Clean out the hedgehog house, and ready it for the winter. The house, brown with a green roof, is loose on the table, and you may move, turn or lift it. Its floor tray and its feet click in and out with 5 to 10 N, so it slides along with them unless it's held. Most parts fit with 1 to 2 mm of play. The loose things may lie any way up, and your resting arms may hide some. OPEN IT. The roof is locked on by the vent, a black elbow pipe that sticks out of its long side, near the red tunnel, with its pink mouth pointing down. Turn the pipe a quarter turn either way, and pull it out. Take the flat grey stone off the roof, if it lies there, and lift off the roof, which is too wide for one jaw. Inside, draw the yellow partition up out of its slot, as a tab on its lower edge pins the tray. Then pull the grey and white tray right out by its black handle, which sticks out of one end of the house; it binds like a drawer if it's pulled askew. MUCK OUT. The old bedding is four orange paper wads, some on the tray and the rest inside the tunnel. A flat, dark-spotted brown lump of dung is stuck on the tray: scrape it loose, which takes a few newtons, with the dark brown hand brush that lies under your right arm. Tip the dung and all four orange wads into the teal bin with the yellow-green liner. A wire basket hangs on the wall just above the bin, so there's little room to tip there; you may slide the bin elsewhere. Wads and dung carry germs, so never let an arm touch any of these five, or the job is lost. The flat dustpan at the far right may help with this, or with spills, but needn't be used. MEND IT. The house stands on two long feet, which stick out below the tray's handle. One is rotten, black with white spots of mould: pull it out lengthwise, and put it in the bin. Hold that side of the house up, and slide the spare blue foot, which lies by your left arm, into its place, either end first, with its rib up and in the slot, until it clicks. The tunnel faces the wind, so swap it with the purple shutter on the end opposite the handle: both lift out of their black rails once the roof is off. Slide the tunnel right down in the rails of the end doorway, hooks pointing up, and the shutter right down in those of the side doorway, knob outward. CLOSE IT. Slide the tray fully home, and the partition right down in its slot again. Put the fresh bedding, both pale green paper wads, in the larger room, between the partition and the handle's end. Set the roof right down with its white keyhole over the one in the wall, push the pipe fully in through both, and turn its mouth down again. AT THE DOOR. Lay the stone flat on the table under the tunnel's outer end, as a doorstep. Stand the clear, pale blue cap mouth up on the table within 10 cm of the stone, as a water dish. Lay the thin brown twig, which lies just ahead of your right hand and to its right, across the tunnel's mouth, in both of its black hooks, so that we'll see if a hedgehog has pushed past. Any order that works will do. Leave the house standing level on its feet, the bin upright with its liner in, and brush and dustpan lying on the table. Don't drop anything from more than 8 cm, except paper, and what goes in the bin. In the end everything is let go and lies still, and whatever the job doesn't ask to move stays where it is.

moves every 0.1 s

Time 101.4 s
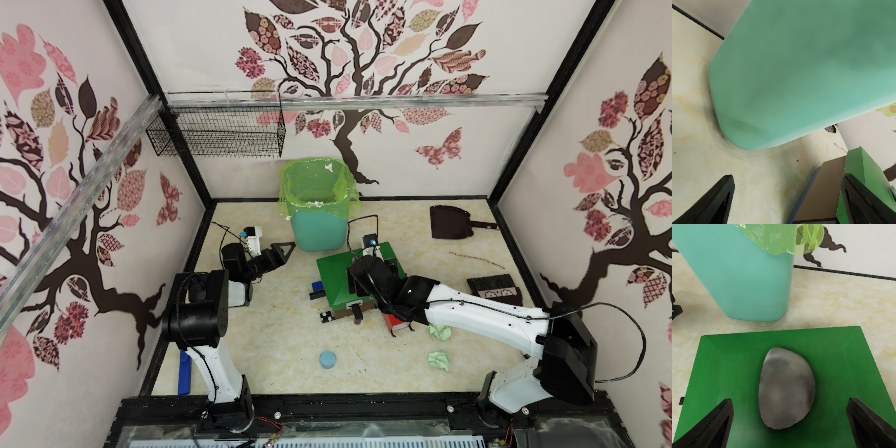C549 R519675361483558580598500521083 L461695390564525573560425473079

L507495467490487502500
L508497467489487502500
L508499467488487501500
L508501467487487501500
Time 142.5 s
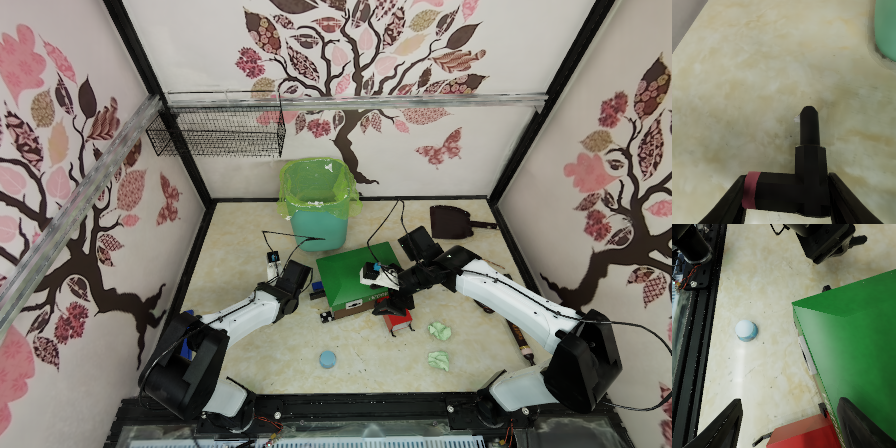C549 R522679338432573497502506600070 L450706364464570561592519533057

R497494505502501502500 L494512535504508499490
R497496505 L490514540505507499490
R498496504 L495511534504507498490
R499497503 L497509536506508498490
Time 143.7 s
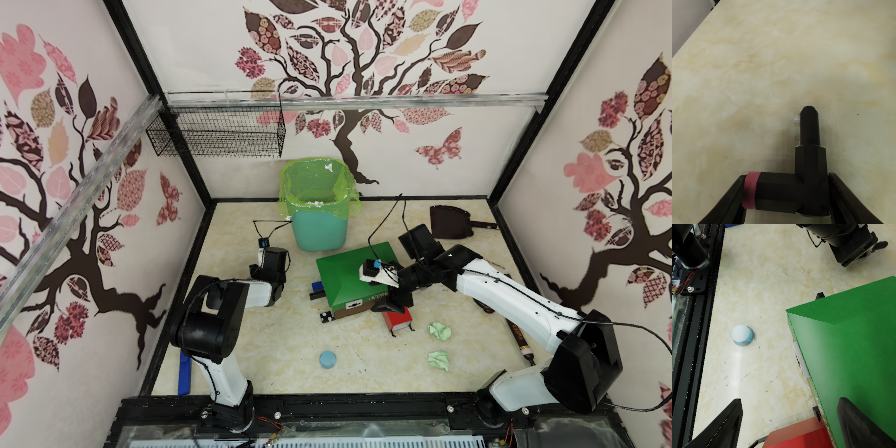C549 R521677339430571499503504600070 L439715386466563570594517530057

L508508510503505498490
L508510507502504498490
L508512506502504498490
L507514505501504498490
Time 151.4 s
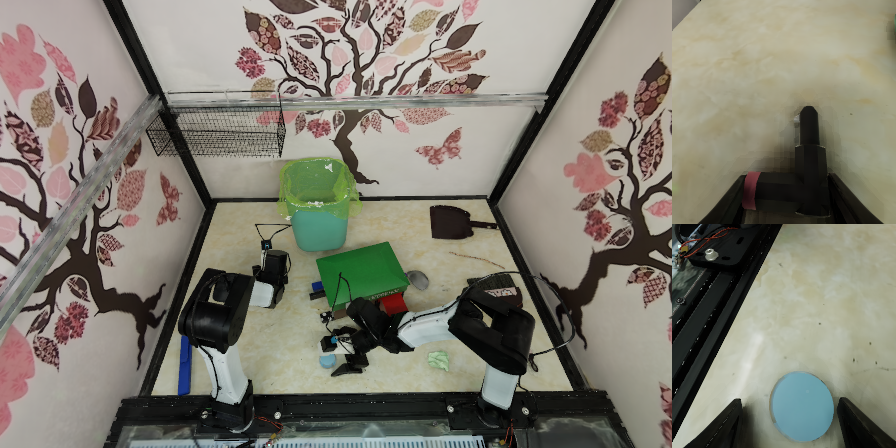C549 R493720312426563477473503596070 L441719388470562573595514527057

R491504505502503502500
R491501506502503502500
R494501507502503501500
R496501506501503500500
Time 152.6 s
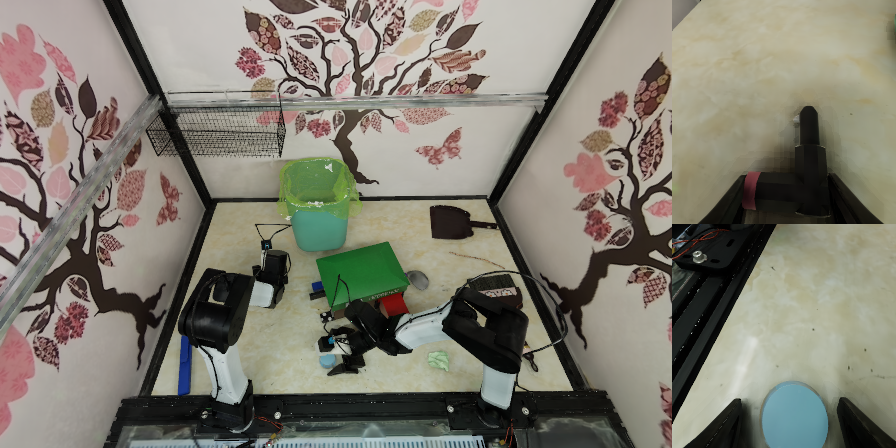C549 R491720313424562480475500597070 L441719388470562573595514527057

hold
hold
hold
hold
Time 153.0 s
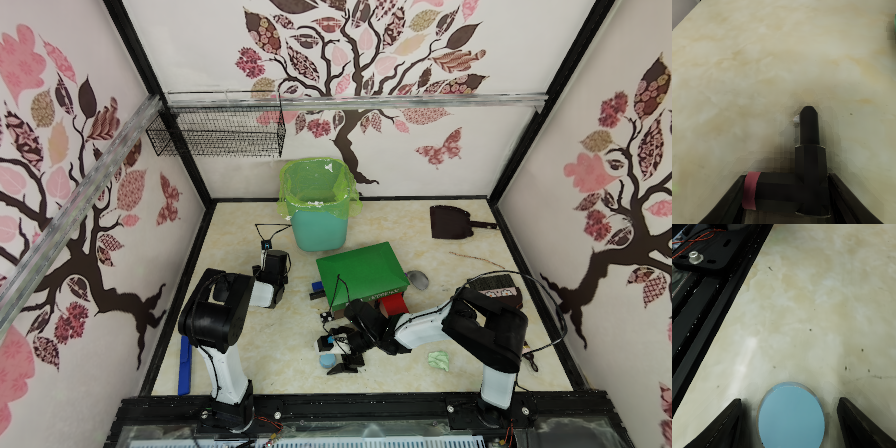C549 R491720313424562481476500597070 L441719388470562573595514527057

R501500500500499500460
R501500500500499500460
R501501499500499500460
R501500498500499500460
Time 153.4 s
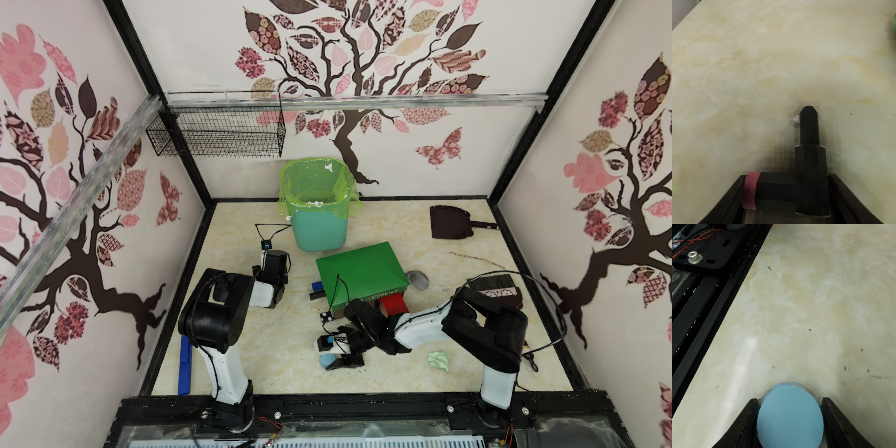C549 R491720313424562481476500597047 L441719388470562573595514527057

R501500498500499500460
R501500499500499500460
R504488499500499499490
R508476499500499498490
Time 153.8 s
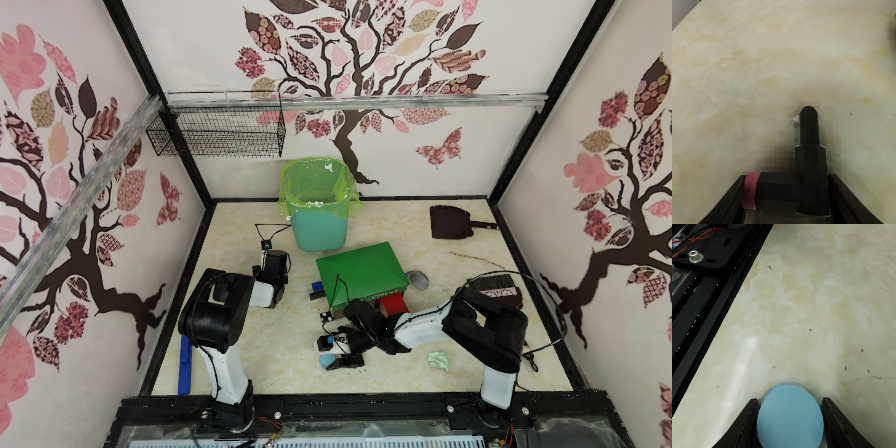C549 R491720313425563480475500597047 L441719388470562573595514527057

R528465500501499492490
R544455503503499488490
R549457505504499488490
R551469501503498486490
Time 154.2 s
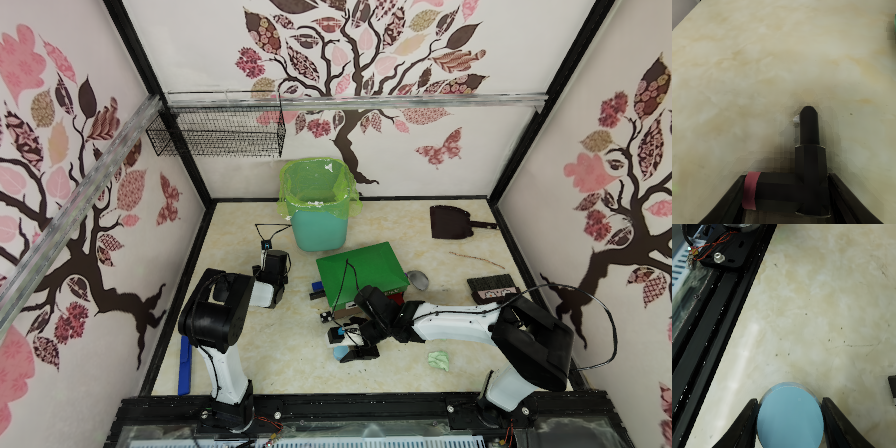C549 R502708315431570482475500597047 L441719388470562573595514527057

R552484495501498484490
R541492493500498486490
R540489495501498488490
R540484498502498489490
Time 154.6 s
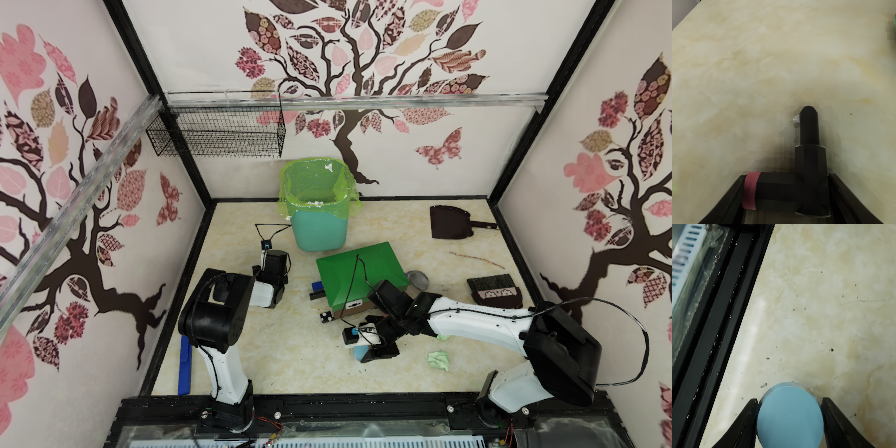C549 R515706314443580481474505596047 L441719388470562573595514527057

R546481501503499489490
R536482500503498491490
R538485499503498490490
R541487500503498488490
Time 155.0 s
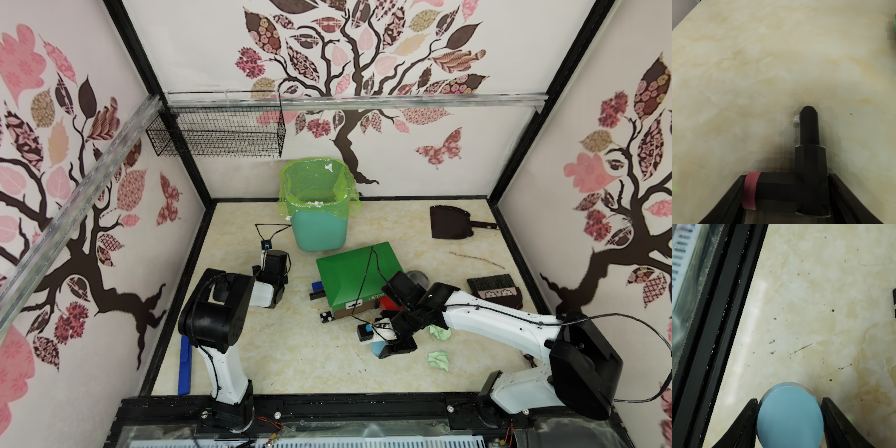C549 R526702315452586482474505596047 L441719388470562573595514527057

R547486502504498487490
R538486502504499490490
R538488504504498489490
R541490506504498487490
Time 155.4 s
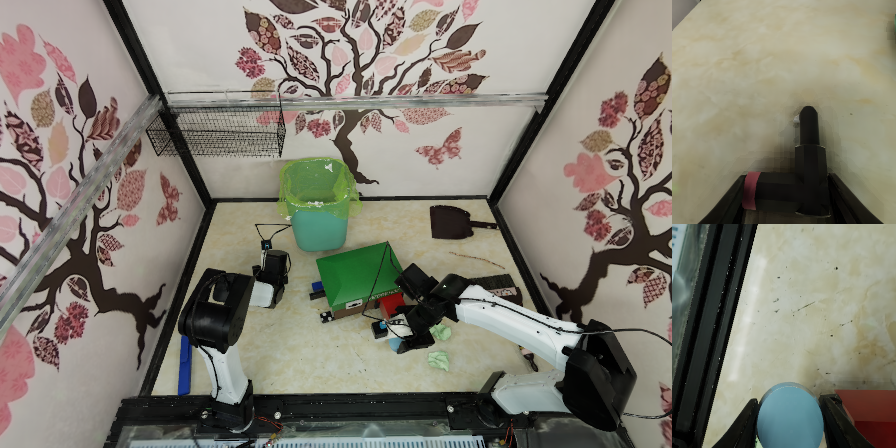C549 R538699317462591485474505596047 L441719388470562573595514527057

R546489510505498486490
R538490508504498488490
R538493509505498489490
R539496513505498488490
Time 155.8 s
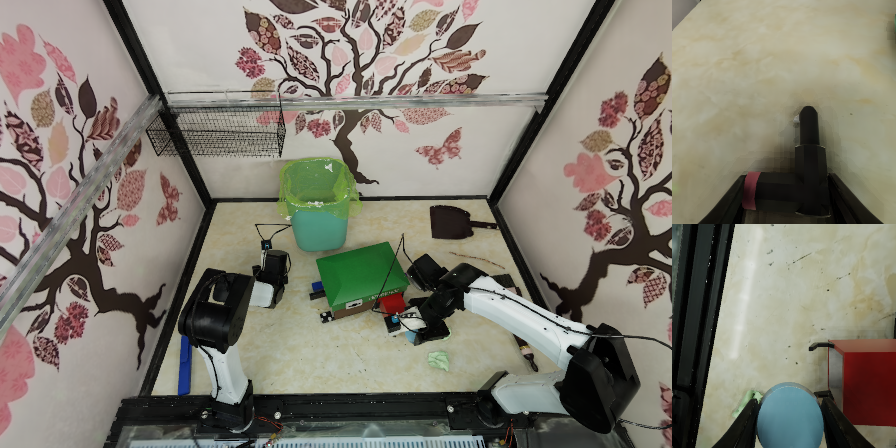C549 R548697321472595488474504597047 L441719388470562573595514527057

R543497518505499487490
R534496515504498489490
R532501516504498490490
R534505518503498489490
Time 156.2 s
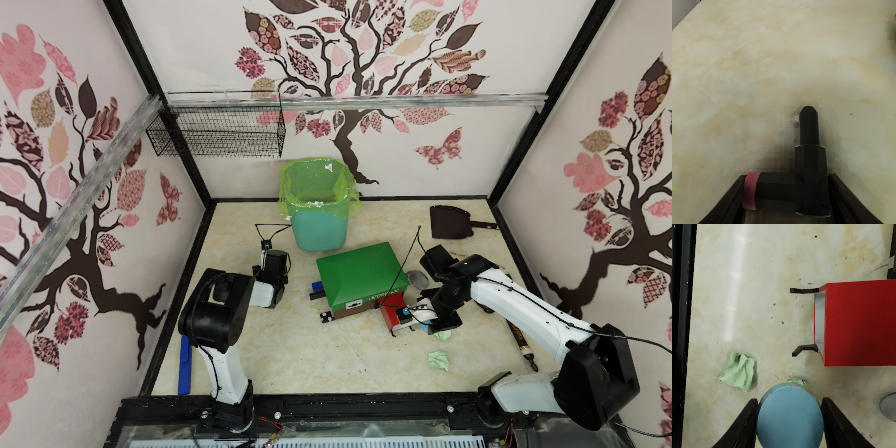C549 R558697328481598494475501597047 L441719388470562573595514527057

R538508522504499488490
R530505518503499490490
R528506520504498491490
R529507524505498490490
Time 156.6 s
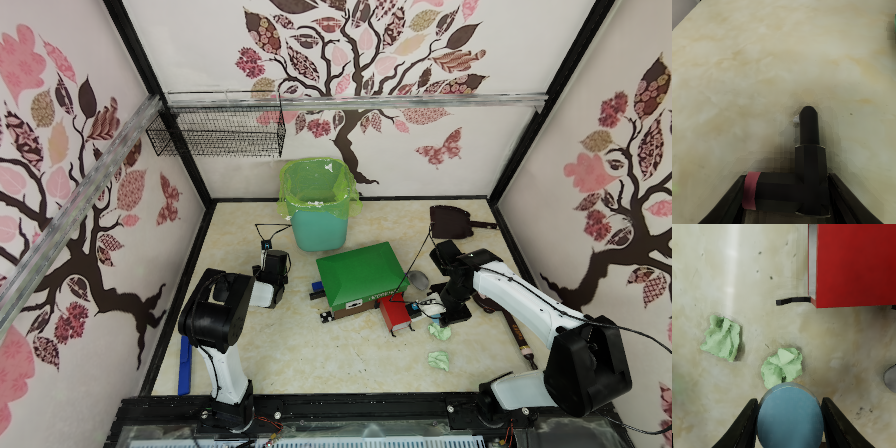C549 R569700335492600495476503597047 L441719388470562573595514527057

R534510529505499489490
R527507524505499491490
R526507526505499490490
R527507528506499488490
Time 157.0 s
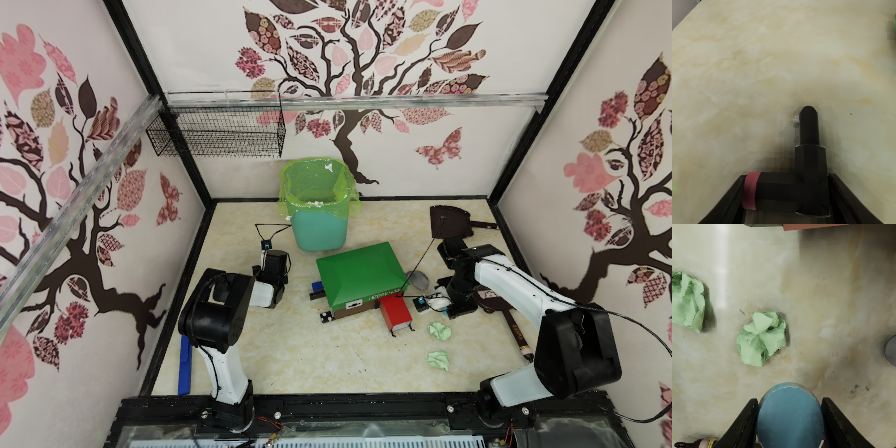C549 R578704342501600498477502597047 L441719388470562573595514527057

R532510533506499485490
R527507527505500487490
R524505531506499485490
R521504535506499481490
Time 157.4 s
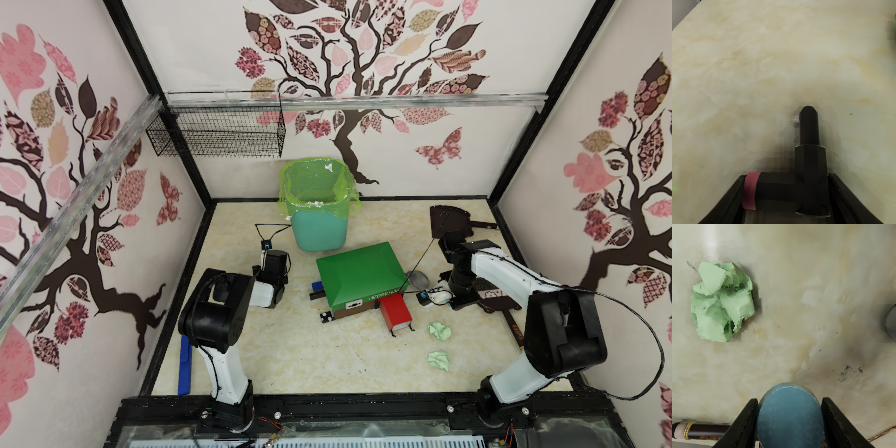C549 R585708350513599501477502597047 L441719388470562573595514527057

R519504533506499482490
R514505533507499481490
R507503530507499481490
R503502529507499482490
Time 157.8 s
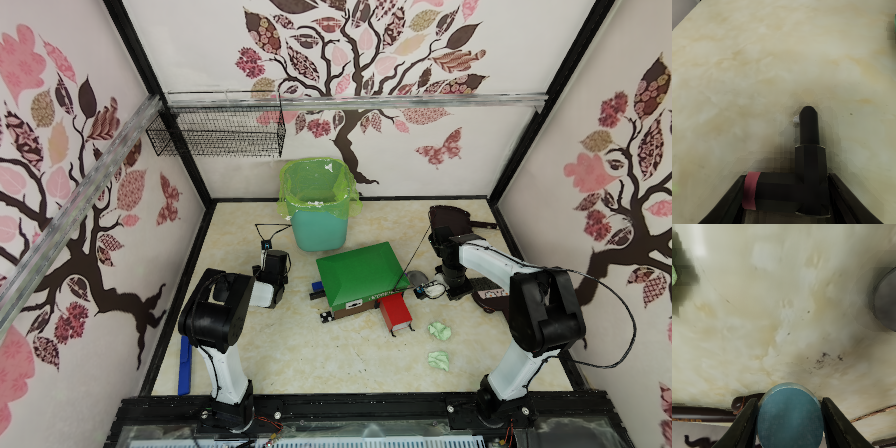C549 R588711360529595505474503597047 L441719388470562573595514527057

R502505524507500485490
R504505517507501488490
R503506511506502491490
R502505509505502493490
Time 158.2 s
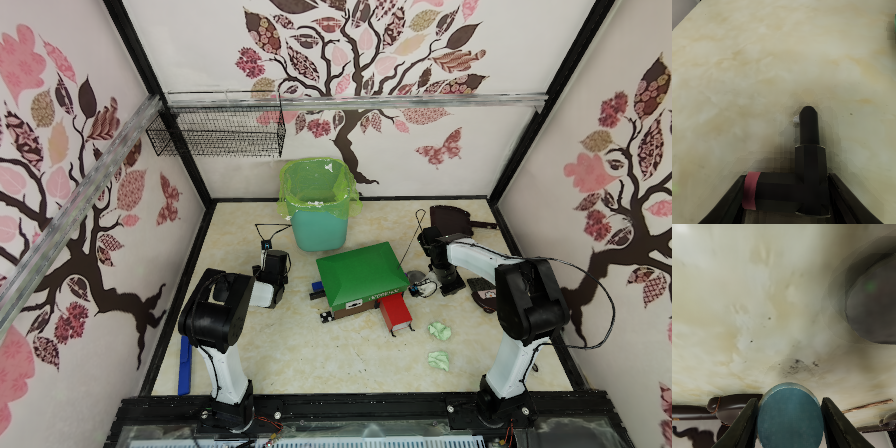C549 R587714365538592510473501596047 L441719388470562573595514527057

R502503506504502494490
R502503503503502495490
R502504502502501496490
R502506500502501497490
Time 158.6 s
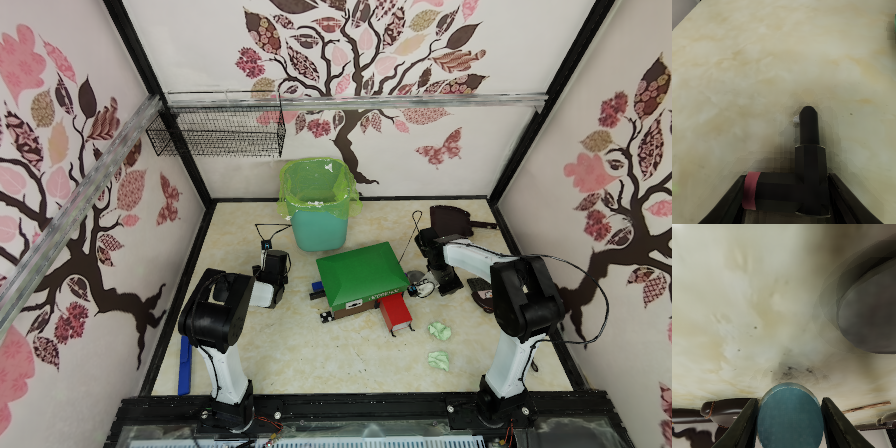C549 R587716367540591511473500596047 L441719388470562573595514527057

R503508499501501497490
R503507498501501497490
R504506495500501497490
R504505493499501497490
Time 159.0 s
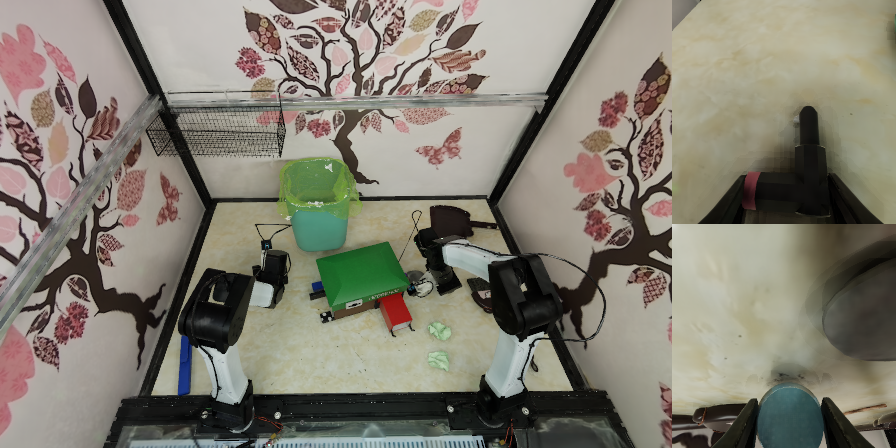C549 R587717368540591513473498596047 L441719388470562573595514527057

R505503493499501496490
R505503493499501496490
R505503492499501496490
R503503493499501497490
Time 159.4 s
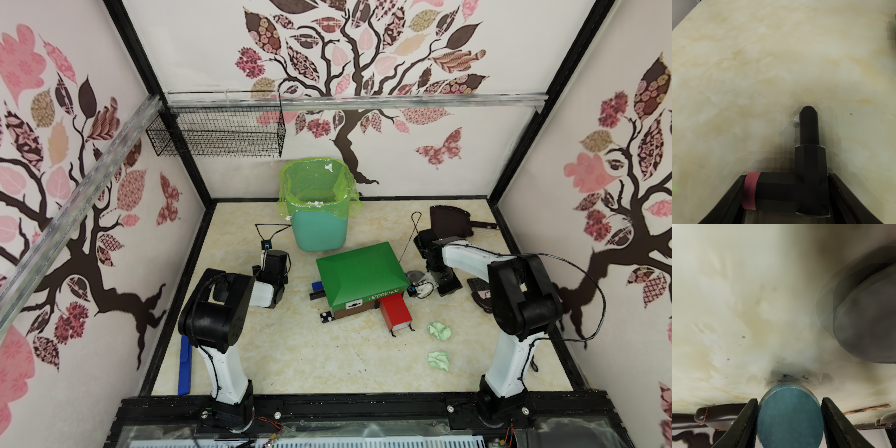C549 R587717368542590513474498596047 L441719388470562573595514527057

R502502495
R502501496
R501501497
R501502497
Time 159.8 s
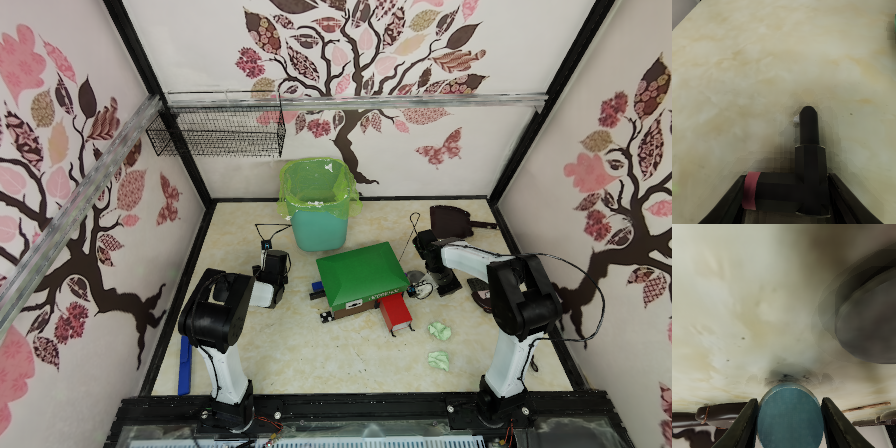C549 R587717368543589513474498597047 L441719388470562573595514527057

R501502497
R501501497499500501523
R500501497499500501523
R500501497498500501521
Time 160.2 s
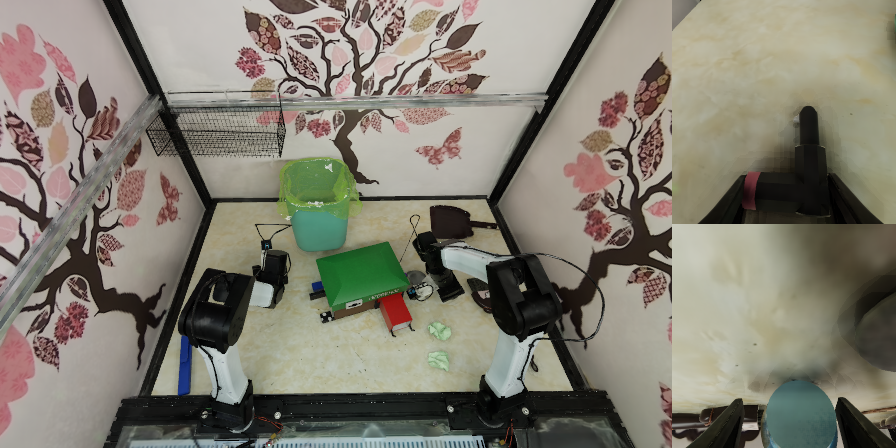C549 R588718366543589512474500597068 L441719388470562573595514527057

R498498502
R498497503
R498497503
R498484504
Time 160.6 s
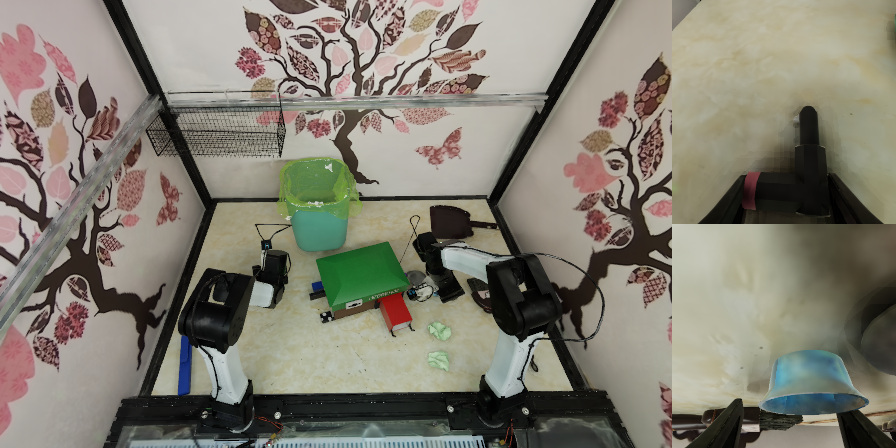C549 R588718365543590511474501597068 L441719388470562573595514527057

R498472504
R494455502
R491442498
R490444495
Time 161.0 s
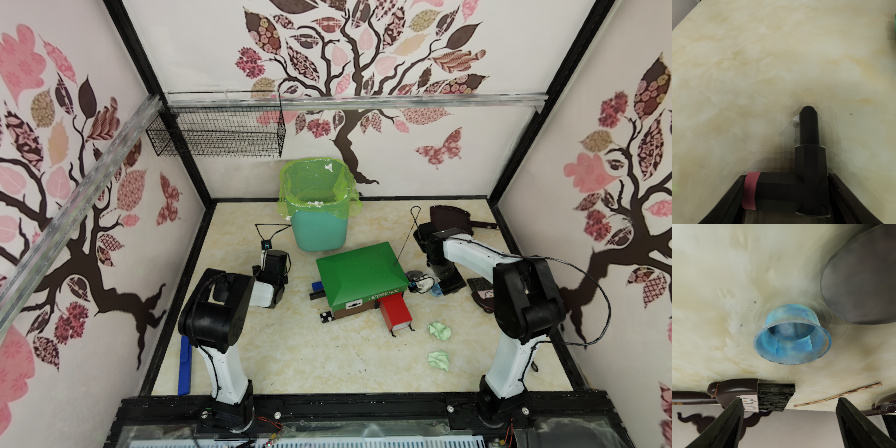C549 R586708368542590512474500597068 L441719388470562573595514527057

R489453493
R494473490
R496486491
R496490494
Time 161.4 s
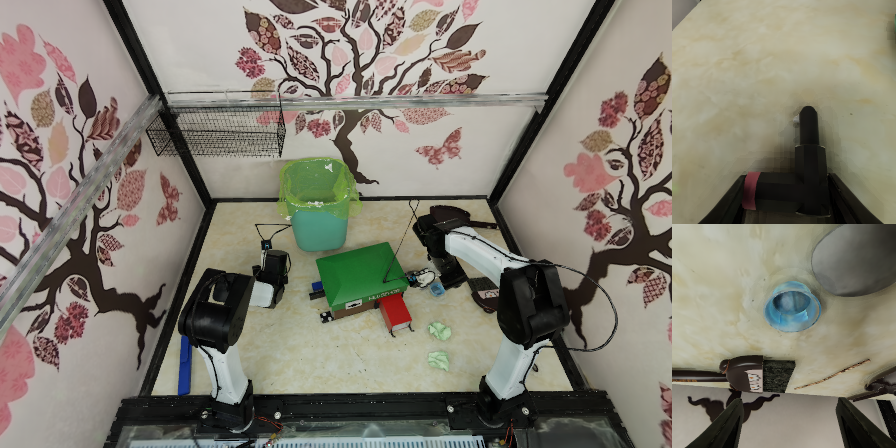C549 R585701366543590510475501597068 L441719388470562573595514527057

R495491497
R495491498
R495491499
R495491499
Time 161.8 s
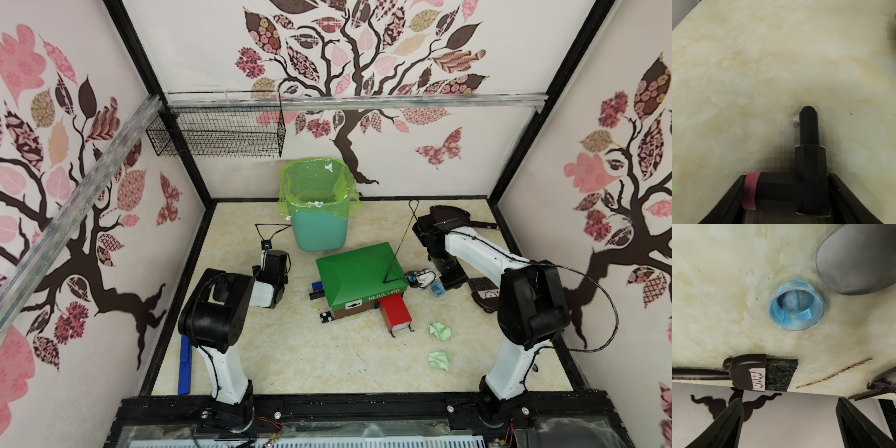C549 R585700366544589510476501597068 L441719388470562573595514527057

R495493500
R496496501
R497499502
R498501502
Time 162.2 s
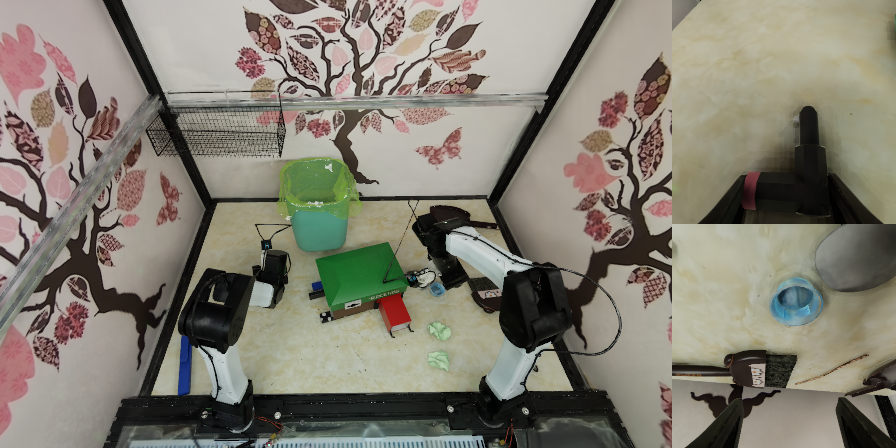C549 R585698365544589511475500597068 L441719388470562573595514527057

R498501502
R498501502
R499501502
R498501502
R499501502
R499501502
R499501502
hold
R500498499501503503500
R502495498502507506500
R499490495504513510500
R496486492506518514500
R492484489508522513500
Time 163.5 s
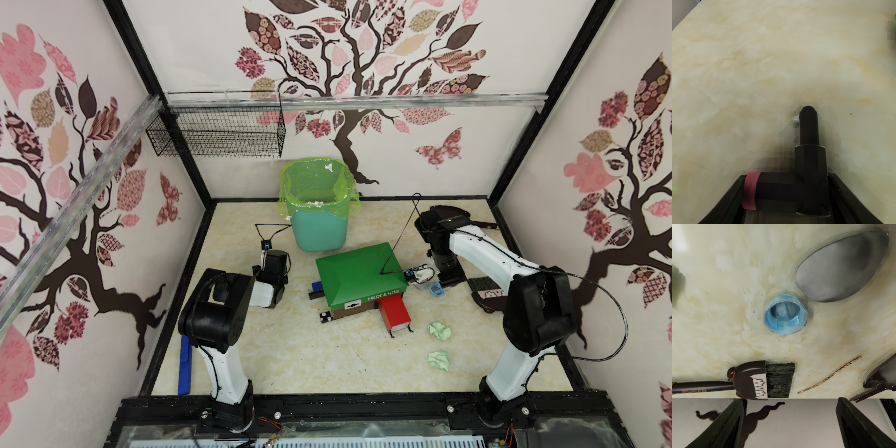C549 R581695365532594513483492598068 L441719388470562573595514527057

R488487484507525512500
R481490481505527511500
R475492480505528510500
R470493479505529510500
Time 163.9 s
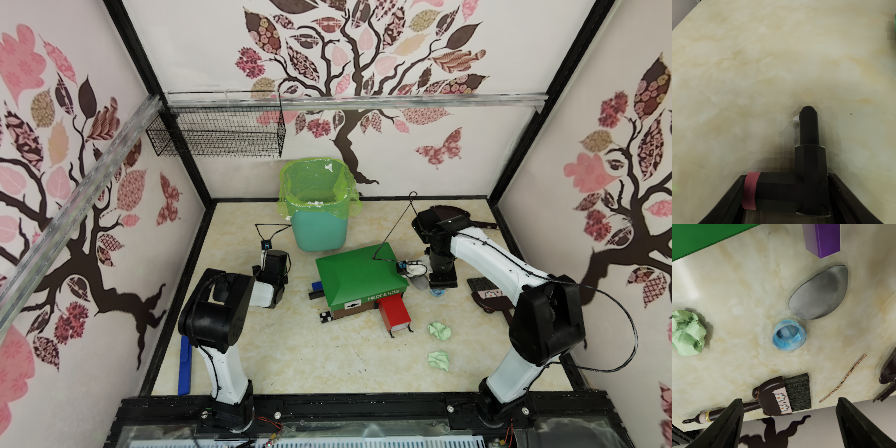C549 R572692361522597513506485599068 L441719388470562573595514527057

R469493479505530510500
R481494484504524507500
R481494486504524507500
R478494486504525507500
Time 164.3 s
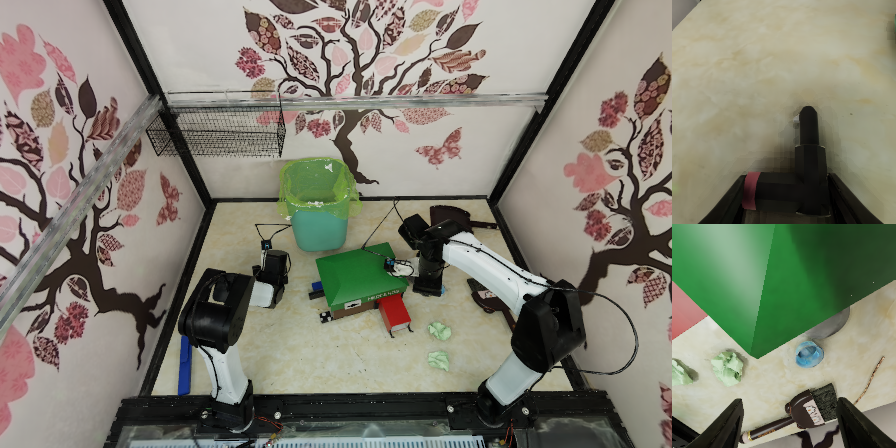C549 R561691355515598513527483595068 L441719388470562573595514527057

R481494488503521505500
R477493488503522507500
R477492489504525508500
R481493491504522506500
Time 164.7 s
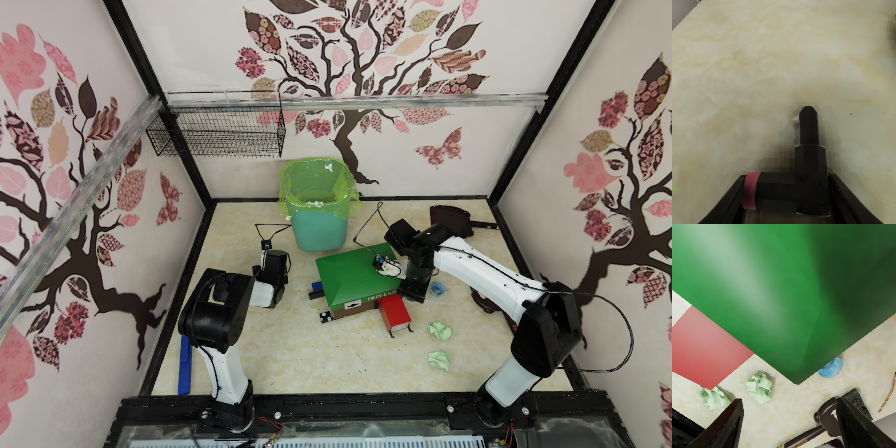C549 R550689350508599514544484589068 L441719388470562573595514527057

R477492491504523507500
R474491492505525508500
R480493495504522507500
R476493495505524507500
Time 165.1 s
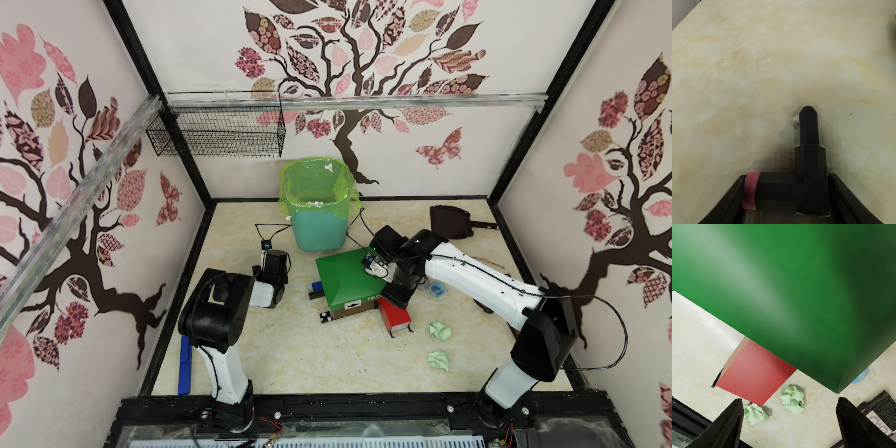C549 R540687346502599516559486580068 L441719388470562573595514527057

R474493497506526508500
R479494501506522506500
R476496502507524507500
R474497504507527508500
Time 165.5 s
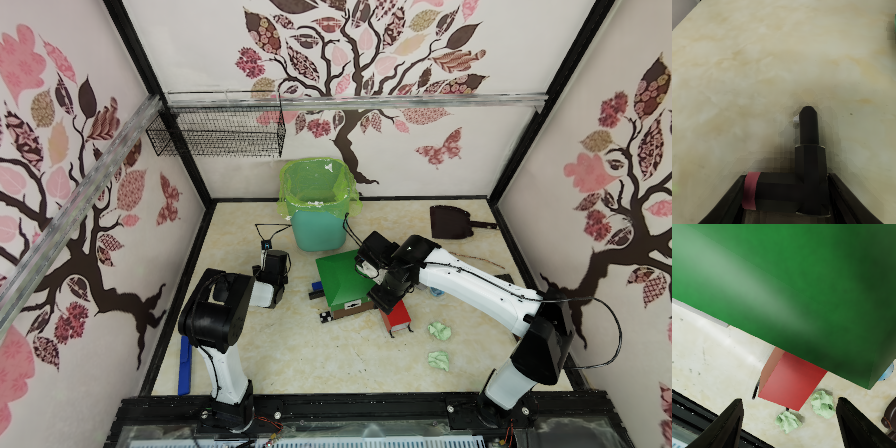C549 R531684342496598519573490568068 L441719388470562573595514527057

R467497503508529509500
R466498504509528509500
R476501508508525507500
R483503511508523506500
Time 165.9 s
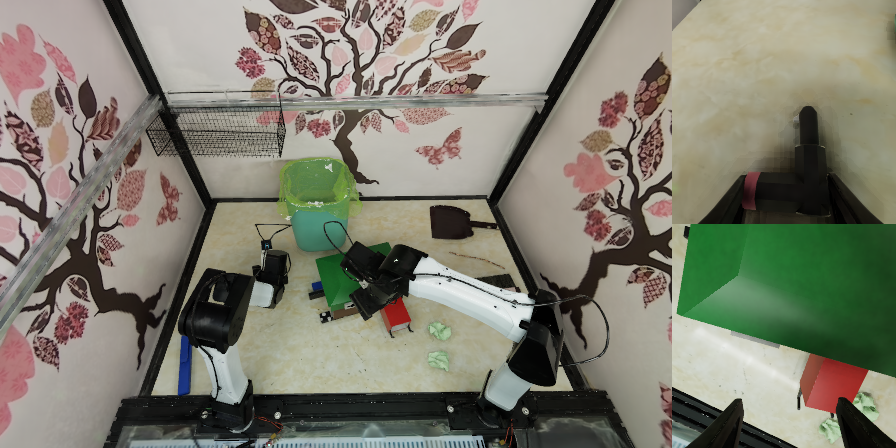C549 R521682338491597524585495553068 L441719388470562573595514527057

R486503513508521505500
R485503513508519504500
R486504513508517504500
R489504515507515503500
